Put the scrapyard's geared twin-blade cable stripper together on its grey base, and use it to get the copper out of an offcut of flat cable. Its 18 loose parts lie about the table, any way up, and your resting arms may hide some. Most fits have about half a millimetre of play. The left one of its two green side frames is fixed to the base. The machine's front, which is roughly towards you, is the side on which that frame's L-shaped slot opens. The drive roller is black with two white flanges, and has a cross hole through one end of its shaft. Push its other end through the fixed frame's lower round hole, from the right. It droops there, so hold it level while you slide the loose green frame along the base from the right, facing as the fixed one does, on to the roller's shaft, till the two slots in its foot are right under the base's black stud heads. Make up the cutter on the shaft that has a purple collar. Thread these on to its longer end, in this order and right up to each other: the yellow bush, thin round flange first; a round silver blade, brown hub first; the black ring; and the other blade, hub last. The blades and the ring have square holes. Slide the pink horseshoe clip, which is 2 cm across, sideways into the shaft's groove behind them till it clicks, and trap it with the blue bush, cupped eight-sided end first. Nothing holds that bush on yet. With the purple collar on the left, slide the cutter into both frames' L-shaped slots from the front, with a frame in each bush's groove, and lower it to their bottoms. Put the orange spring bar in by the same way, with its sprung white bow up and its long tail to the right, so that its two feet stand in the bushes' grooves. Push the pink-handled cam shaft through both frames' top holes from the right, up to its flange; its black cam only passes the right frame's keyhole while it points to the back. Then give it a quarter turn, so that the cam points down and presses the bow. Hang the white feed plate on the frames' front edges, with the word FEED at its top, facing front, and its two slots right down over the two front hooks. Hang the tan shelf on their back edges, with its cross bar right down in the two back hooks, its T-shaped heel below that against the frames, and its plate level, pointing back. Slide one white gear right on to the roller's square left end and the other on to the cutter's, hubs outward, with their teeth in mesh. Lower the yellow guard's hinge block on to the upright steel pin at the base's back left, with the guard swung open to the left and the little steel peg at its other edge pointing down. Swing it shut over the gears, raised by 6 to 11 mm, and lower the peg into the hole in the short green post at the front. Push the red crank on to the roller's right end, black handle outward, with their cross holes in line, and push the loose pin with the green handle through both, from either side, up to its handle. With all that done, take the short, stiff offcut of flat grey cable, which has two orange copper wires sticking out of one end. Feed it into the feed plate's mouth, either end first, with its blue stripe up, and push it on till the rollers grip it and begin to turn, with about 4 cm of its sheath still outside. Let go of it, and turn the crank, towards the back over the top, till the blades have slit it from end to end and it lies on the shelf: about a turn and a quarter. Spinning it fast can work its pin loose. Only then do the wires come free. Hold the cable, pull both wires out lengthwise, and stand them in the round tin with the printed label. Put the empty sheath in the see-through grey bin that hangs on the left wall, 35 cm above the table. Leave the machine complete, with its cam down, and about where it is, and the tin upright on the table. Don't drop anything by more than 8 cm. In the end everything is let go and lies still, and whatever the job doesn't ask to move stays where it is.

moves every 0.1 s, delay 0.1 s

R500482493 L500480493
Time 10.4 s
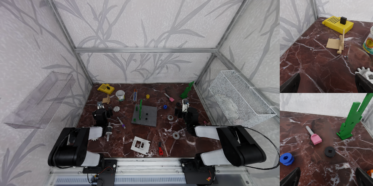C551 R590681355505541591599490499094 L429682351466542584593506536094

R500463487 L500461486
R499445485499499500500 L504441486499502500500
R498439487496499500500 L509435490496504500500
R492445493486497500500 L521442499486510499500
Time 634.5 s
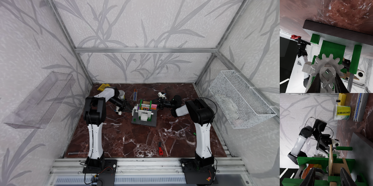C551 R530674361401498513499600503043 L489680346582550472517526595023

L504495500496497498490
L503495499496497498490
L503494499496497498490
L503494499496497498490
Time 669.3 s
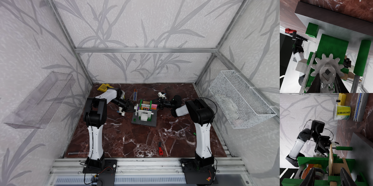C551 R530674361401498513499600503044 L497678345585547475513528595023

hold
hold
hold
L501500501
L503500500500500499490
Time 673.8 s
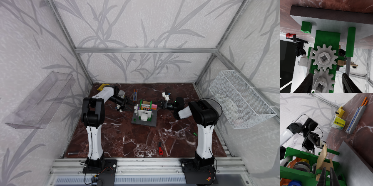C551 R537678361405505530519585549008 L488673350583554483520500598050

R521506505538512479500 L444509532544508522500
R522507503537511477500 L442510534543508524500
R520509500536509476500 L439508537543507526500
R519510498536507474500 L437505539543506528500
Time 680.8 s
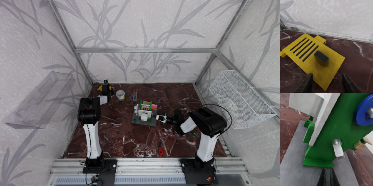C551 R533689339412525539524452585008 L429689411483552583598499521050

L482492505504494504500
L482492505504494504500
L482491505504494504500
L482492505504494504500
L484492505504495504500
L486491505504496503500
L488492505504496503500
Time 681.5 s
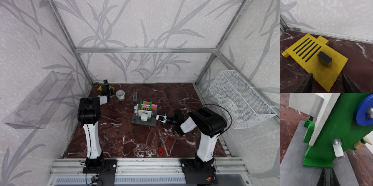C551 R533689339412525539524452585008 L428689411481551584597500523050

L488492504503496503500
L488493504503496503500
L488493504503496503500
L489493504503496503500
L489493504503497502500
L489493504503497502500
L489493504503497502500
L490493504503497502500
L490493504503497502500
L490493504503497502500
L490493504503497502500
L490493504503497502500
L490494504503497502500
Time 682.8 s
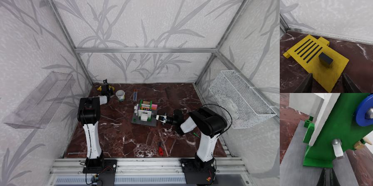C551 R533689339412525539524452585008 L427688411479550584597500524050

L492495503502498502500
L496497501
L498499501
hold
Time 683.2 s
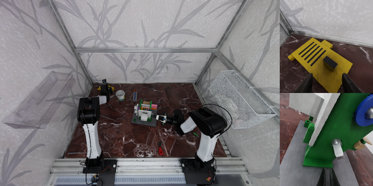C551 R533689339412525539524452585008 L425688412478549584597501525050

hold
R500500501
R500501501
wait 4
R494503502
R489505504499499500500
R489506503
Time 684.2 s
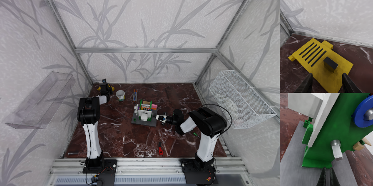C551 R532688340411524539523451584008 L425687412477548584597501525050

R490510503
R492511502497501500500
R493510502
R494508502
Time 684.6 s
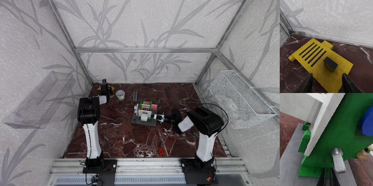C551 R528689340411525538523452585008 L425687412477548584597501525050

R495506502
R494506502
R493507502
R493507502
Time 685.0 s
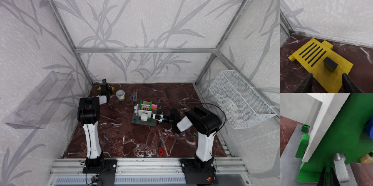C551 R527689341411524538523452585008 L425687412477548584597501525050

R492507502
R493506501
R493505500
R493505500
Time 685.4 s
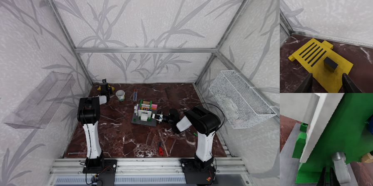C551 R527690342411525539524453585008 L425687412477548584597501525050

R493504500
R493504500
R493504499
R493504499
R493504499
R493504499
R493504499
R493504499
R493503499
R493503499
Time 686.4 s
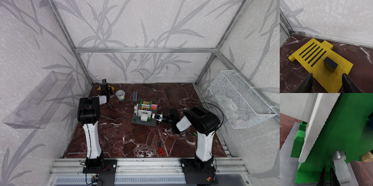C551 R527690342412525540525453585008 L425687412477548584597501525050

R493502498
R493502498
R505500494 L501503503
R517497489 L501506507499501499500
R529491486500500500538 L501508510
R538484484501502500538 L501509509
R529472481503506496520 L500510508
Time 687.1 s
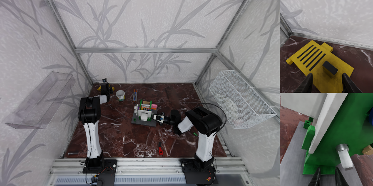C551 R533689339412526541526454585045 L424688415477547585597501526050

R516468473503507493500 L500511507497501499500
R493485455502498486500 L500510504497501499500
R479508443499490480500 L501508500497501499500
R474530443497484472500 L502507497497501499500
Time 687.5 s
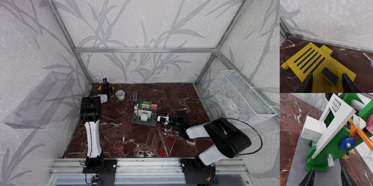C551 R530675328412526541521444580046 L424690418477547585597501526050

R476538448498483466500 L502506497497501499500
R480531462504482464500 L502506497497501499500
R480521471509481465500 L502506497
R488515473511480465500 L502505498
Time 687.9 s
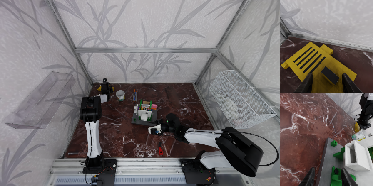C551 R516679313417552522482439577046 L424690418477548585597501526050

R495513469512479465500 L502505498
R505508465513477466500 L502504498
R511504463513475467500 L501503499
R520503462513474467500 L501503499
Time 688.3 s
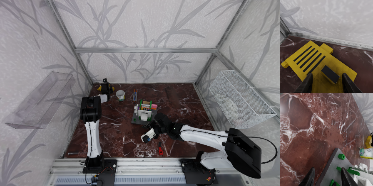C551 R511677304429569513452438562046 L424690417477549584597501526050

R526504461512473467500 L501503499
R536514460510472466500 L501503499
R543521460508472465500 L501503499
R553531462505473463500 L501503499
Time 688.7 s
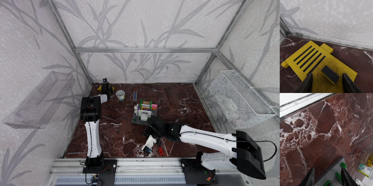C551 R514677292448585505422449536046 L424690417477549584597501526050

R559536464503473462500 L501502499
R564537468501473463500 L501502499
R566534470500473463500
R561526475499476468500
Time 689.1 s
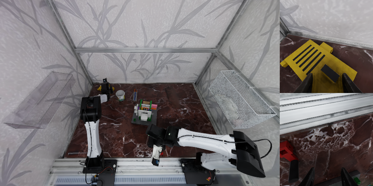C551 R526685282475597499404475512046 L424691417478550584597501525050

R558521478498479471500
R546516485497486478500
R536512490497492484500
R527509494497496488500
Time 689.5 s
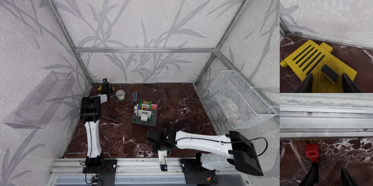C551 R534688278492600497400492497046 L424691417478550584597501525050

R523508494497497490500
R522507494497498491500
R521507495497498491500
R521507494497498491500
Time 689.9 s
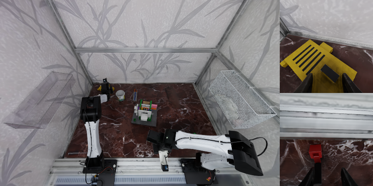C551 R535688278493600497400493495046 L424691417478550584597501525050

R521507495497498491500
R520507495497498491500
R520507495497499491500
R520507495497499491500
R520507495497499492500
R520507495497499492500
R520507495497499492500
R519507495497499492500
R519506495497499492500
R517505495497499493500
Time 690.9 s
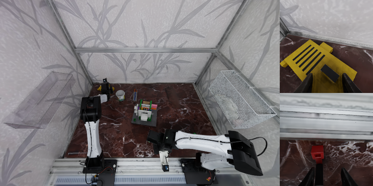C551 R536689277495600497400495495046 L424691417478550584597501525050

R515504496498499494500
R514504497498499494500
R514504497498499494500
R513504497498499494500
R513504497498500494500
R513504497498500494500
R513504497498500495500
R513504497498500495500
R513504497498500495500
R512504497498500495500
R512504497498500495500
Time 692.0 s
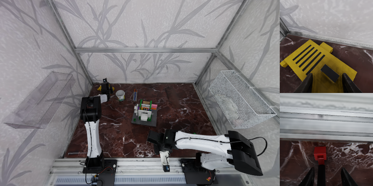C551 R537690277496600496400496494046 L424691417478550584597501525050

R511503497498499495500
R509503498498499496500
R509503498498499496500
R509503498499500496500
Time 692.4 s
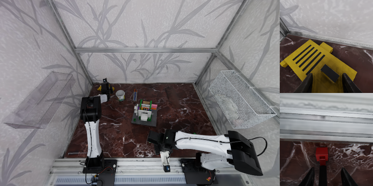C551 R538690277497600496400497494046 L424691417478550584597501525050

R508503497499500496500
R508503498499500496500
R509503498498500496500
R509503498498500496500
R509503498498500496500
R508503497498500496500
R508503497498500496500
R508502497498500496500
R508502498498500496500
R508502498499500496500
R508502498499500497500
R507502498499500497500
R507502498499500497500 L500501503
R507502498499500497500 L499502506
R508502499499500497500 L499502507
R508502499499500497500 L499501510
R507502499499500497500 L498497512
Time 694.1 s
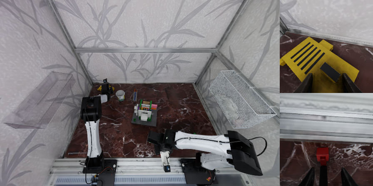C551 R538690277498600496400497494046 L424693418478551583597501525050

R507502498499500497500 L498498511
R507502498499500497500 L498498509
R507502498499500497500 L499498506
R507502499499500497500 L499498505
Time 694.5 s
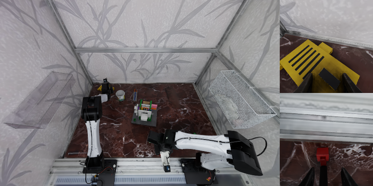C551 R538690277498600496400497494046 L424693419478550584597501525050

R507502499499500497500 L499498504
R507502499499500497500 L499498504
R507502499499500497500 L499498504
R507502498499500497500 L499498504
R507502498499500497500 L499498504
R506502498 L499498503
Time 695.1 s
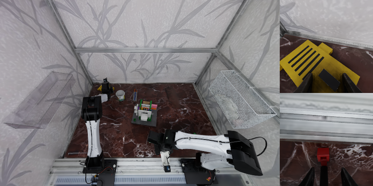C551 R539690276499600495400498494046 L424693420478550584597501525050

R505501499 L499498502
R504501499 L499498501
R504501499 L499498501
R504501499 L499498501
R504501499 L499498501
R504501499 L499498501
R503501499 L499498501
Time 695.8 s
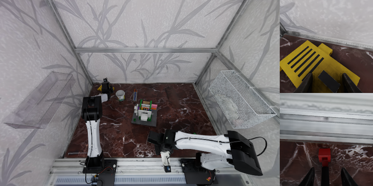C551 R539690276499600495400499494046 L424693420478550584597501525050

R502501500 L499498501
L499498501
L500498501
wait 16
L500499501501501499468
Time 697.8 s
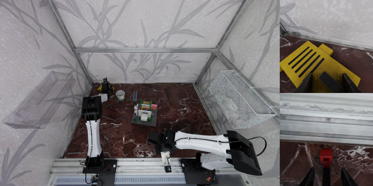C551 R540690276500600495400500493046 L424693420478550584597501525043

L500499501501501500468
L500499500501500500482
L499499500500500500491
L499500500500500500491
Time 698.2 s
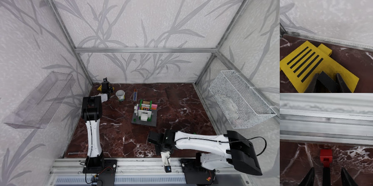C551 R540690276500600495400500493046 L424693420478550584597501525028

L499499500500500500491
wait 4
L499496500
L499492500
L499488500
L499484500
L499484500
L499485499
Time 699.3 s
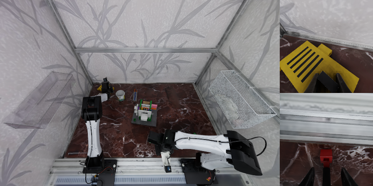C551 R540690276500600495400500493046 L424693420478551583597501525028

L499485499
L499485499
L499485499
L499485499
L499485499
L500486499
L499481500
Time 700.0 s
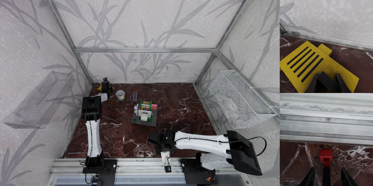C551 R540690276500600495400500493046 L424692420479552583597501525029

L499477501
L499473501503500500490
L499469503504500500490
L499470504505500500490
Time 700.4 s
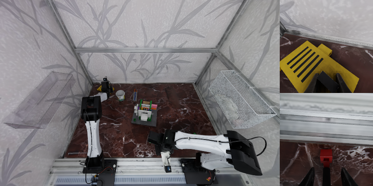C551 R540690276500600495400500493046 L424691419479554581597501524029

L499473505506499500490
L499477506506499501490
L498479505506499501490
L498479505506499501490
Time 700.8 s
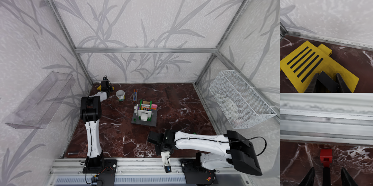C551 R540690276500600495400500493046 L424689419479554582597501524028

L498479505506499500490
L498479505506499501490
L498480505506499501490
L498480505506499501490
L498480505506499501490
L498479506506499501490
L498479505506499501490
L498480505505499501490
L498480505505499500490
L499481505505499500490
L498482505505499500490
L498483505505499500490
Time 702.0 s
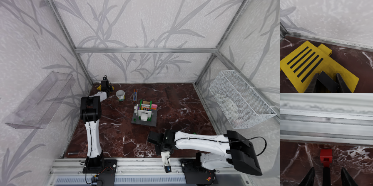C551 R540690276500600495400500493046 L424689419480554582597501524028

L498483505505499500490
L498482505505499500490
L498483505505499501490
L499483505505499500490
L498483505505499500490
L498482505505499500490
L498482505505499500490
L498483505505499500490
L499469498501502499490
L500454490498504497490
L509439484496508491490
L519429482496511486490
L531434479495513481490
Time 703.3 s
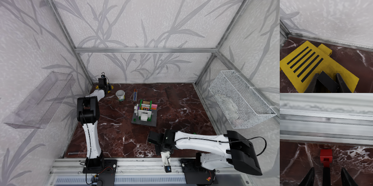C551 R540690276500600495400500493046 L426671415489558581598495517028

L539447473492514477490
L543461466489513475490
L543467462487513474490
L541466459487512474490
